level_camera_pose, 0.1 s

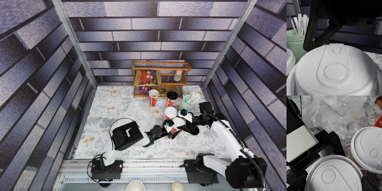R 244 709 351, -74 64 22, 30 1 95, 81. L 236 767 351, 91 3 41, 41 0 -91, 79. Camera 899, 0 77 64, 100 0 0
R561677338426564522530501595081 L559692338591503541541500409079

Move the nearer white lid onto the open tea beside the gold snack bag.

R562679338428565523531500595076 L559692338591503541541500409076
